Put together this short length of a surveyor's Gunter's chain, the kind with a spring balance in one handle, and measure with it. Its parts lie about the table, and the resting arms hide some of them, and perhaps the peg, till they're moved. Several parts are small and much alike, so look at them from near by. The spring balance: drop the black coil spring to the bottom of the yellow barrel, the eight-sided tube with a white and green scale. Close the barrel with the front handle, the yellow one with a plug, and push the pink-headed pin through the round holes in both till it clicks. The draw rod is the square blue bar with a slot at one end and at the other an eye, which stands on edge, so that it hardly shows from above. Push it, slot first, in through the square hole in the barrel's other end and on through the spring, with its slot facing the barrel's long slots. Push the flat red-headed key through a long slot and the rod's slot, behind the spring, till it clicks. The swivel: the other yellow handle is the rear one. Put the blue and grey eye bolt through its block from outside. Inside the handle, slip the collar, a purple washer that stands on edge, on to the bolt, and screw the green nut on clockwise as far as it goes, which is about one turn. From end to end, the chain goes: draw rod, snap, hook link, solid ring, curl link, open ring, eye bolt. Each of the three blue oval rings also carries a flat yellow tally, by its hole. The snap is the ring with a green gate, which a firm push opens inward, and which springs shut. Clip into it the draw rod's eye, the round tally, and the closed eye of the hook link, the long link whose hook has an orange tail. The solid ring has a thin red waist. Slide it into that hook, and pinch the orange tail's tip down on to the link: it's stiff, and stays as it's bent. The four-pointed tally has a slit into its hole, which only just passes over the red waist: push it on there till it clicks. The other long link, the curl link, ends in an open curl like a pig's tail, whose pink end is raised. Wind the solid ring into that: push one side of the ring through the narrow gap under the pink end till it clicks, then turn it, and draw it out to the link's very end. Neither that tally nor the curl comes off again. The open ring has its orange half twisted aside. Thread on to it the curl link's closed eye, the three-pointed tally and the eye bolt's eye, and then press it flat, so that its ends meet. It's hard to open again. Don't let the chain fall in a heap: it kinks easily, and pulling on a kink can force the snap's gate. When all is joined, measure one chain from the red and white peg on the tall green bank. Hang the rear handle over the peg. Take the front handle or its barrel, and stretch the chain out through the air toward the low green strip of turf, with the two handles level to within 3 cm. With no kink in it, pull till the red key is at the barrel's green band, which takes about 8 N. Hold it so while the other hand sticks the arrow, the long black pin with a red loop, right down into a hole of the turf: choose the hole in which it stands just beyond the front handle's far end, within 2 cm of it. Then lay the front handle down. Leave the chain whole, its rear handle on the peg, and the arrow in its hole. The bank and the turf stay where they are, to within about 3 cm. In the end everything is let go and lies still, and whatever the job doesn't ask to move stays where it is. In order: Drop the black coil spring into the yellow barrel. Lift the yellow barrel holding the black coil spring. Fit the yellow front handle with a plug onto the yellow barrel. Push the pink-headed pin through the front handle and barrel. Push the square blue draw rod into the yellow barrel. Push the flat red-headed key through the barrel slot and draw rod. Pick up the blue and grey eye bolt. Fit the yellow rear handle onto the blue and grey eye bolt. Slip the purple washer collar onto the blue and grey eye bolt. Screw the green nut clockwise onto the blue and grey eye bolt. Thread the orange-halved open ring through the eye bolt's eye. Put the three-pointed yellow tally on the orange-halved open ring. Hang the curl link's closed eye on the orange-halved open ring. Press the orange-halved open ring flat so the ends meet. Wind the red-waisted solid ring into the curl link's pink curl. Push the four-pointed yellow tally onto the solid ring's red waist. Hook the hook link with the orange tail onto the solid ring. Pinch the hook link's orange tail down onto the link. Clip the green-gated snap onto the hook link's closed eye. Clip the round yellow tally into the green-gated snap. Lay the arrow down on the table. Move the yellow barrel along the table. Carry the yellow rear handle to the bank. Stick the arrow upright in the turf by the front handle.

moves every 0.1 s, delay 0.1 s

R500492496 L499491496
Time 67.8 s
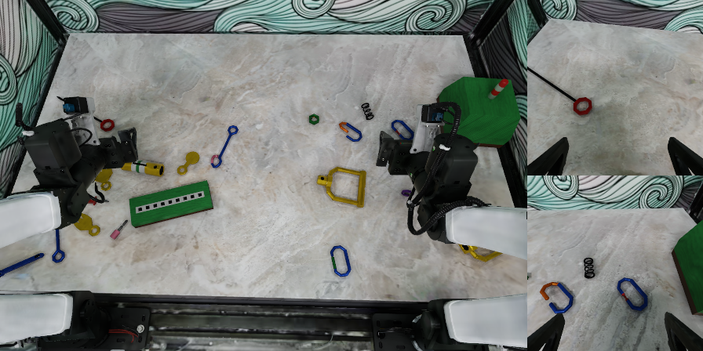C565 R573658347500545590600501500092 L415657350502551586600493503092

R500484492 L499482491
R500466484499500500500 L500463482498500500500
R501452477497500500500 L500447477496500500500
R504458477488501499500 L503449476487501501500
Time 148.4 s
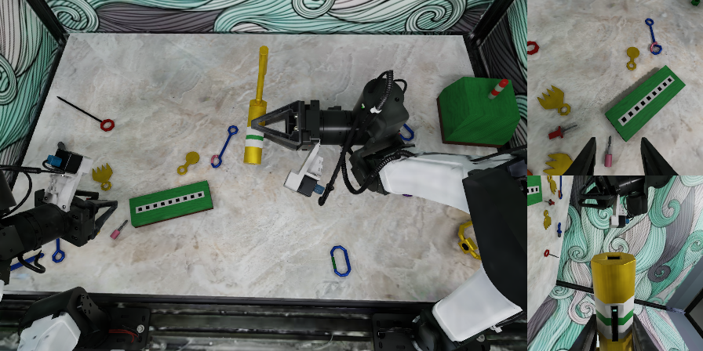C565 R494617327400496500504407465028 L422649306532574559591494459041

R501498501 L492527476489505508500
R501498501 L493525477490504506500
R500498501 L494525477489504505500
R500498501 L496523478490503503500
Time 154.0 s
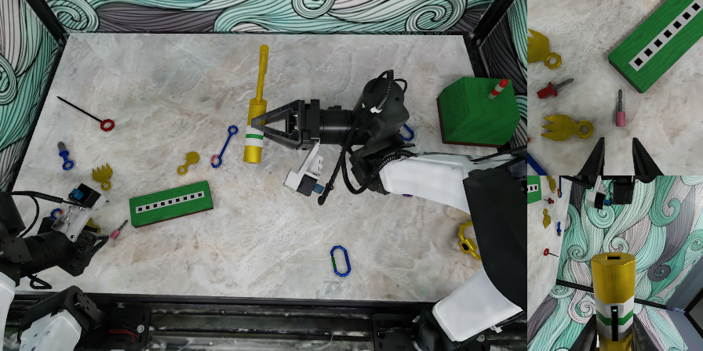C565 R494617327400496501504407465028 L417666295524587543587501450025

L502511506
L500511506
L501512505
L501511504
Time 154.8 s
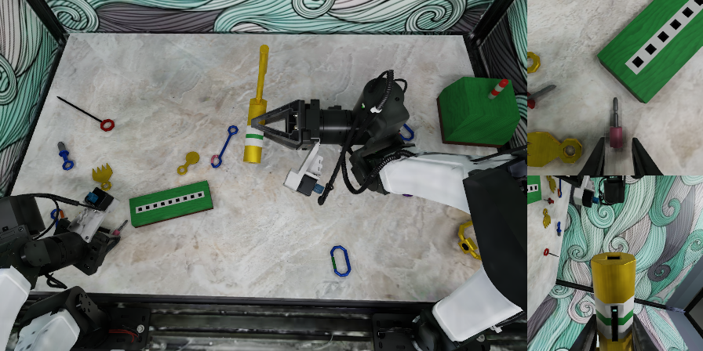C565 R494617327400496501504407465028 L419673297524587544586501449024

L500505502
L500502502
hold
L500502500
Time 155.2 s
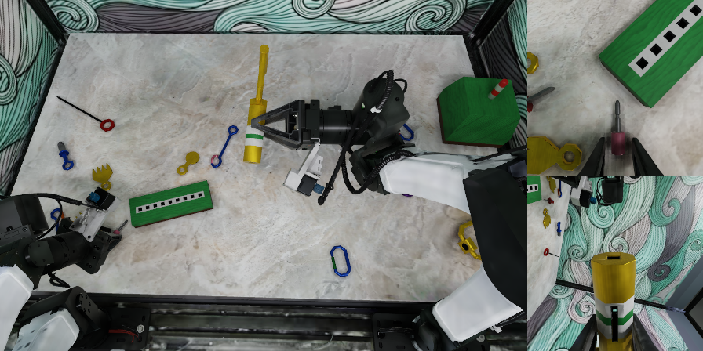C565 R494617327400496501504407465028 L419673298524586545586502450024

L501502499
L501503498
L501503498
L501502498
L501502498
L501502498
L501502498
L501502498
L501502499
L501502499
hold
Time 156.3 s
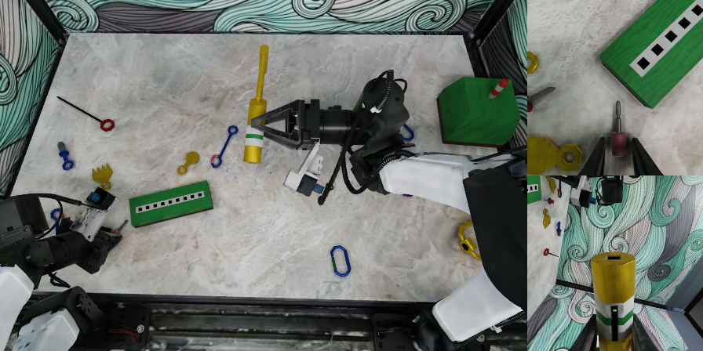C565 R494617327400496501504407465028 L419674298524586544587502450024

hold
hold
hold
L500500500500500499475
L500500500500500500475
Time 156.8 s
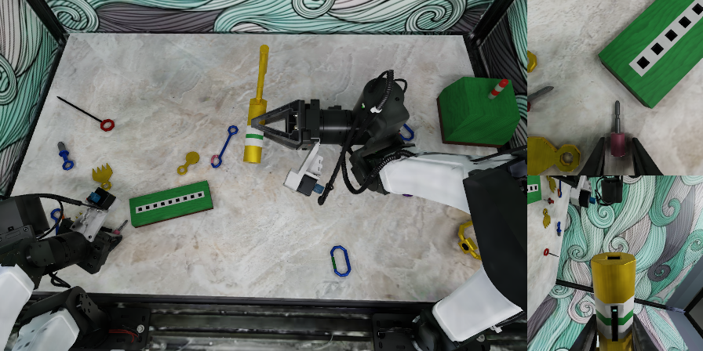C565 R494617327400496501504407465028 L419674298524587544587501450011

L500500500501500500490
L500500500501500500490
L500500500500500500490
R503506499496501501490 L501491499
R505511498491501501490 L501482500
R505512498491501501490 L506470506503506502490
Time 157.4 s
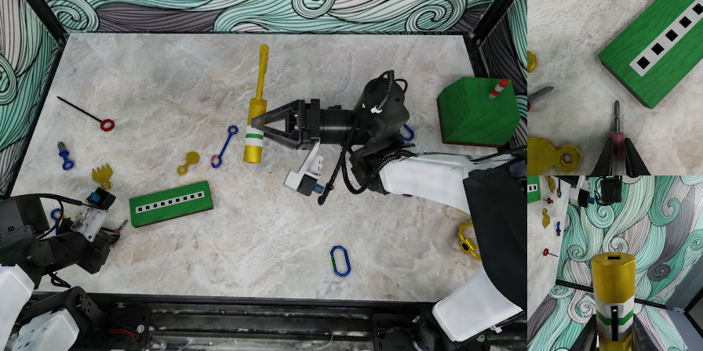C565 R494616327400495500505406465028 L419674297524587543587500450011

R504514498492501500490 L510460514507511504490
R503514500494501499490 L509468513506510504490
R502515501494501499490 L511473514506512505490
R502516501494501498490 L513476516507514506490
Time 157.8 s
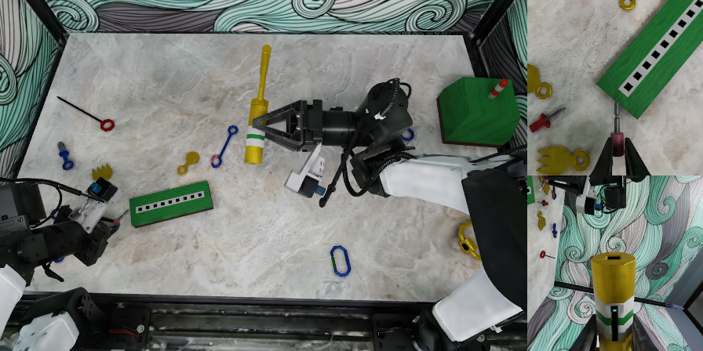C565 R495615326400493500506406467028 L422664302526585547580508441011

R502516501494501498490 L517471522510517508490
R502517501495501498490 L518467527513518509490
R501517501494501498490 L518465530515519509490
R501517501495501498490 L518463532516519509490
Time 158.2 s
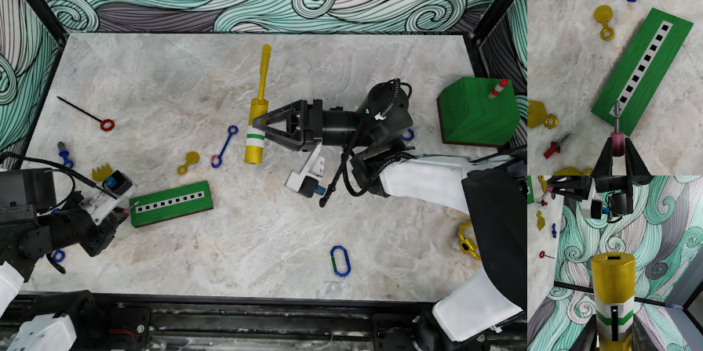C565 R495615326400493500506406467028 L430658307531583547566517427011

R501517501495501498490 L520462533517519509490
R502517501495501498490 L522461533518519508490
R502517501495501498490 L524461532519519508490
R502517501495501498490 L524461532519519508490
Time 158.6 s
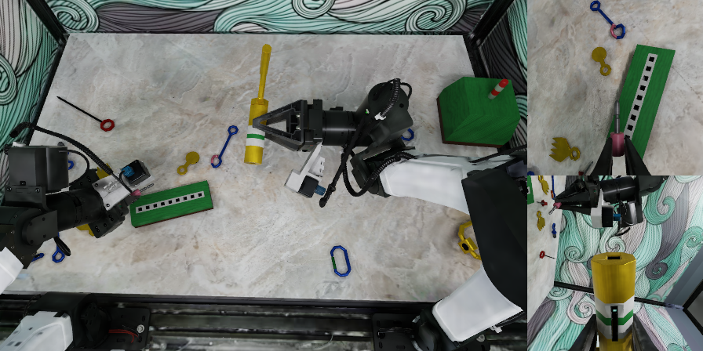C565 R495615326400493500506406467028 L438650314535580549548529418011

R501517501495501498490 L526459532520520507490
R501517501495501498490 L528458532520520507490
R501515501495501498490 L530458531520519506490
R501514502495501498490 L531457529521520506490
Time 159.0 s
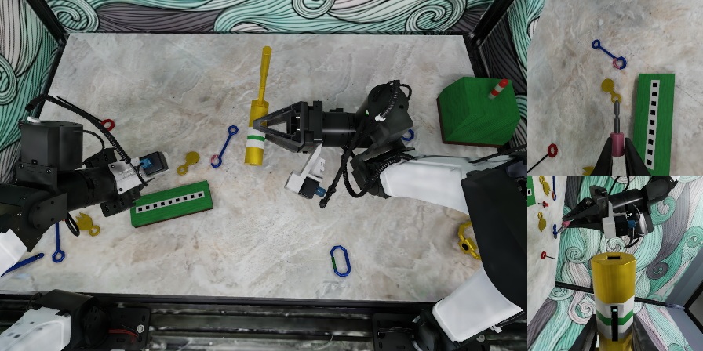C565 R495616326400493500506406468028 L447642321542575552528544415011

R501514502495501498490 L521466523517514504490
R501514502495501498490 L522465522517513503490
R501514502495501498490 L526464521517515503490
R501514502495501498490 L522467519515513502490
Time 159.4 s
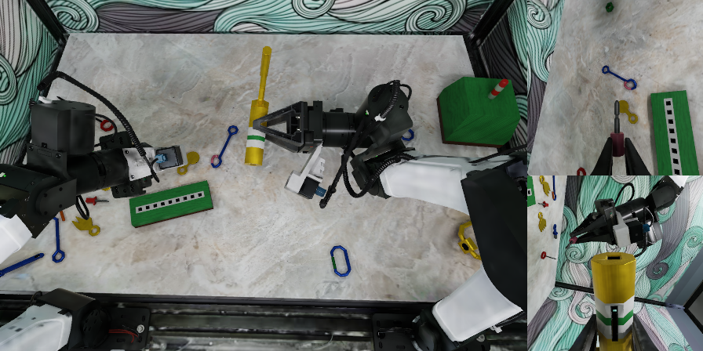C565 R495616326400494500506405468028 L455636325547570553513554417011

R500513502496501498490 L525464520517513502490
R500510502497501499490 L528463519518515502490
R500506502 L526466516515513501490
R500503501 L526464517516513500490
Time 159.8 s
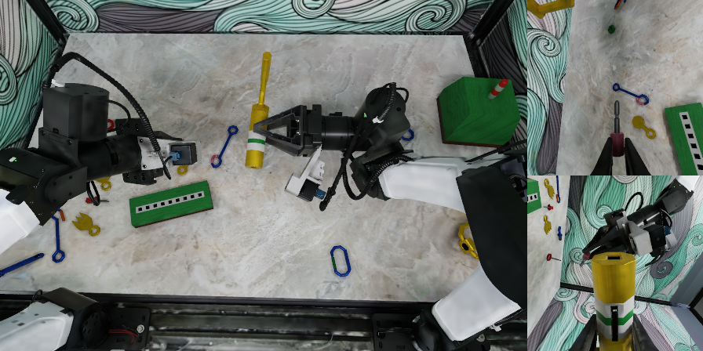C565 R495619326400495501505404471028 L463629330553565554500564423011

L525465515516513500490
L528465514515514500490
L521470511513511499490
L519474509511508498490
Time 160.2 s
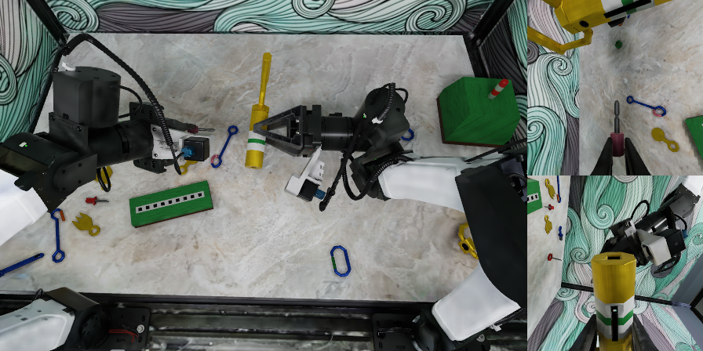C565 R495619326400495501505404471028 L469624333557561555491571430011

L519478506509507498490
L520478506508506498490
L518478507508505498490
L515478508508504498490
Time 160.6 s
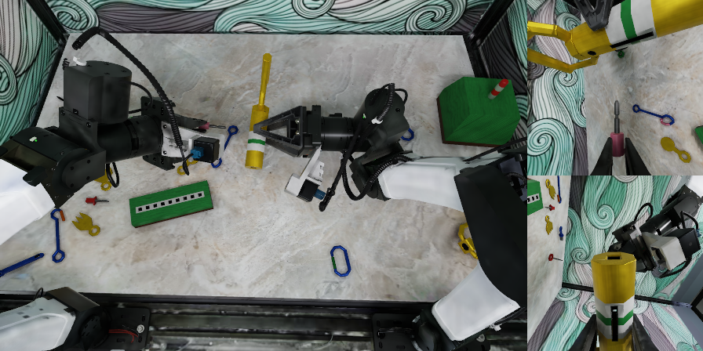C565 R495619326400495501504404472028 L474623332560560553487572432011

L513479508508503498490
L512480508508502498490
L511480508508502498490
L510480509507502498490
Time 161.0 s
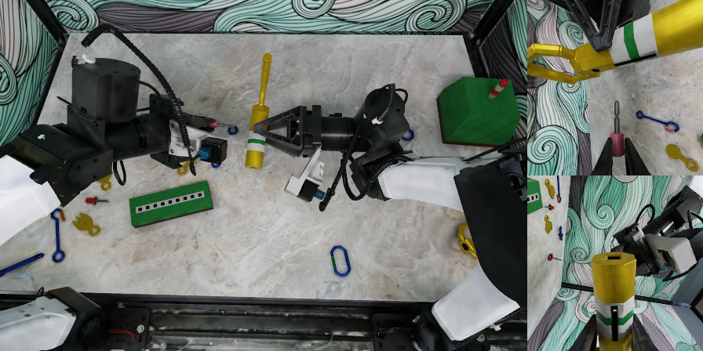C565 R495619326400495501505404471028 L477622332562559552485574434011

L507481509507501498490
L505481508507501498490
L503482507506500498490
L503483507506500498490
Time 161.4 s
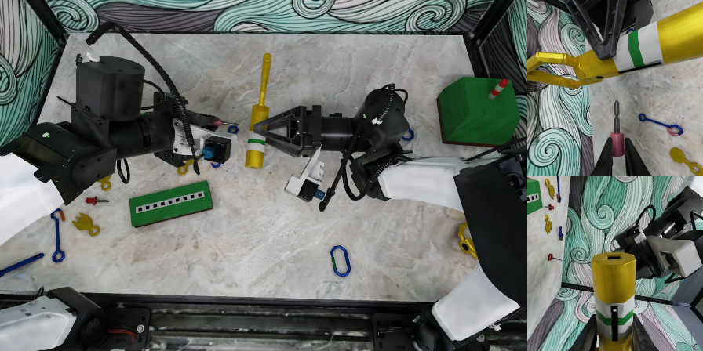C565 R495619326400495501505404471028 L478621333563558552485575435011

L503483507506500498490
L503483507506500498490
L503483506505500498490
L503483506505500498490
L503484506505500498490
L503484506505500498490
L503483506505500498490
L503484506505500498490
L503484506505500498490
L502483506505500498490
L502483506505500498490
L503484506505500498490
L503483506505500498490
L502484506505500498490
L502484506505500498490
L502484506505500498490
L503483506505500498490
L503484506505501498490
L502485506505500498490
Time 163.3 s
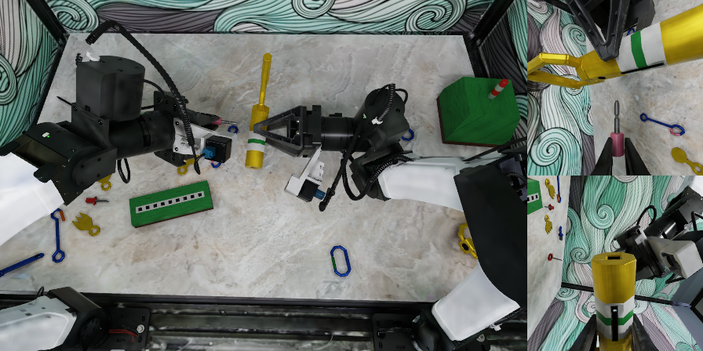C565 R495619326400495501505404471028 L478620333563557553486575436011

L502488505504500498490
L502489504504500499490
L502489504504500499490
L501489504503500499490
L501489504503501499490
L501489504503501498490
L501490504503501499490
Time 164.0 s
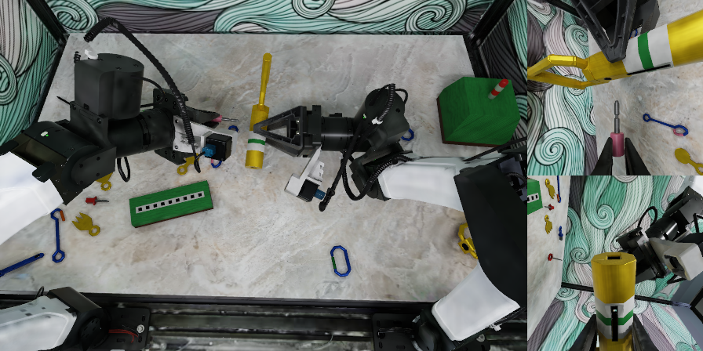C565 R495619326400495501505404471028 L478619334563556554486576437011

L502491503503501499490
L502491503503501499490
L501491504503500498490
L501491504503500498490
L501491504503500498490
L501491503
L501492503
L501492503
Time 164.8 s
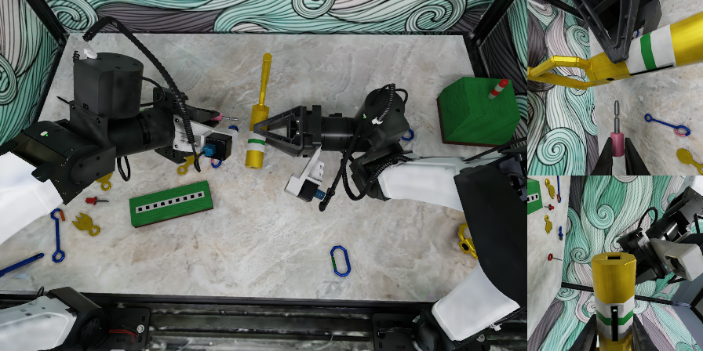C565 R495619326400495501505404471028 L478619334563556554486577438011

L501493502
L501493502
L500493502
L500494502
L500493502
L501493502
L501493502
L500493502
L500493502
L500493502
L504494500
L506494499501499500490
L508494498
L507494499
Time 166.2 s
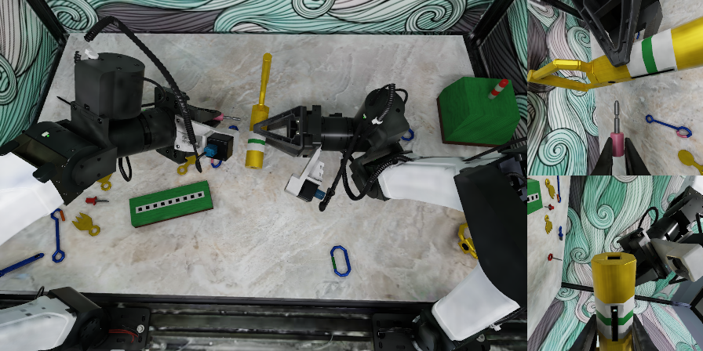C565 R495619326400495501505404471028 L480618333563555554485577438011

L506495500
L506497501
L507497501
L505497502
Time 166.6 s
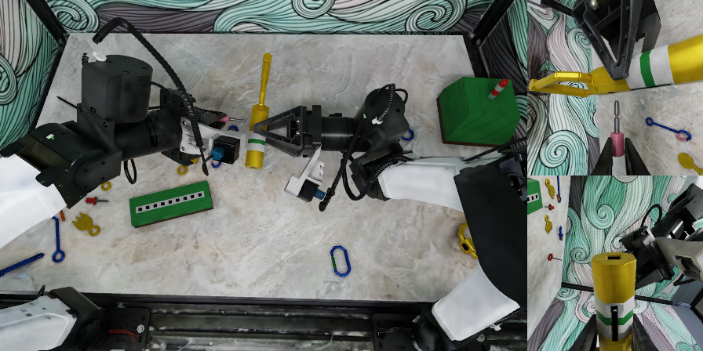C565 R495619326400495501505404471028 L482618332563556554485577438011

L503496503
L502495503
L502495503
L502495503
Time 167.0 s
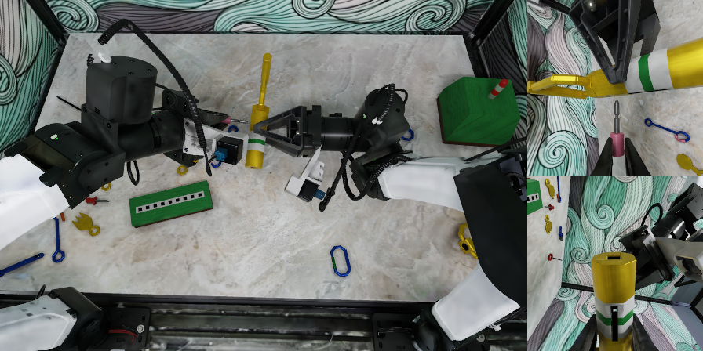C565 R495619326400495501505404471028 L482619332562556554485577438011

L502495503
L502495503
L502495502
L501497501
hold
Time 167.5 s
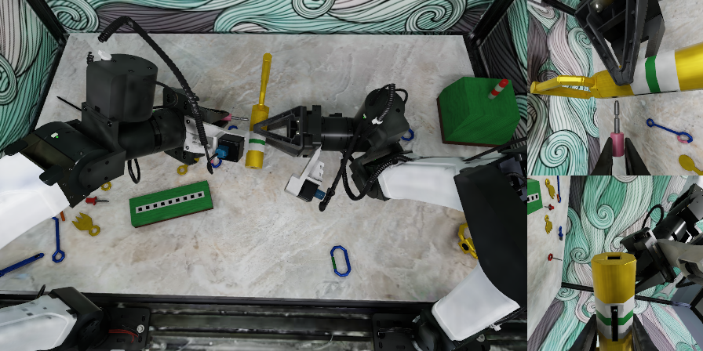C565 R495619326400495501505404471028 L483617333563555555486578438011

hold
hold
L503500500500499501490
L506501500
L508501500
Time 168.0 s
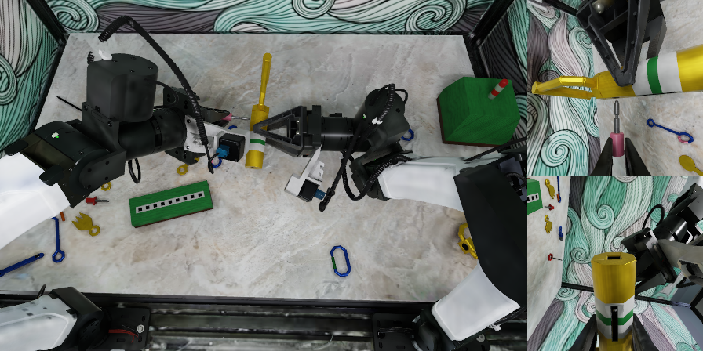C565 R495619326400495501505404471028 L484617333562555556486578439011

L508501500
L505501500
L502501500
hold
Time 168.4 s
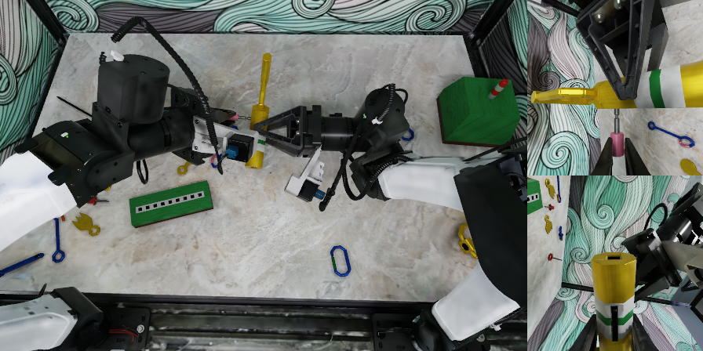C565 R495619326400495501505404471028 L485617333562555556486578439011

hold
L505501499
L509502499
L512502498
L511502498
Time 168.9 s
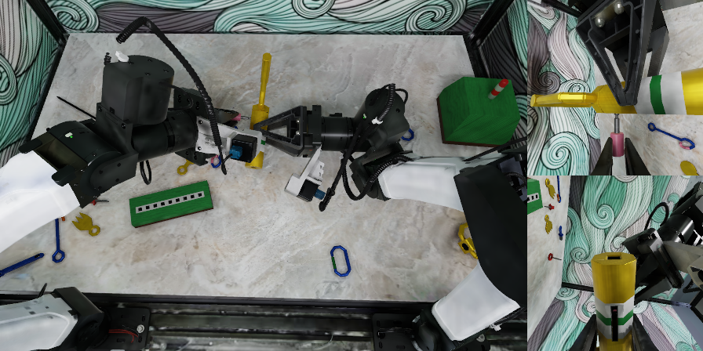C565 R495619326400495502505404472028 L487618333561555556486578439011

L509502498
L511502497
L513502496
L514502495
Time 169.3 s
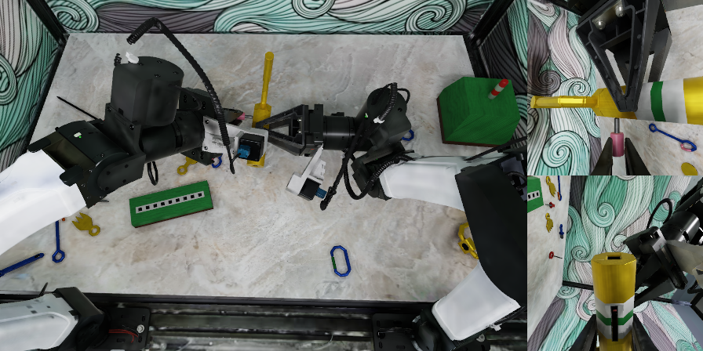C565 R496620327400495503504404472028 L489618333559556558487578439011

L512502495498502499490
R498499498 L511502495498503499490
R498499497 L511502494498504499490
R498499497 L510502494499505499490
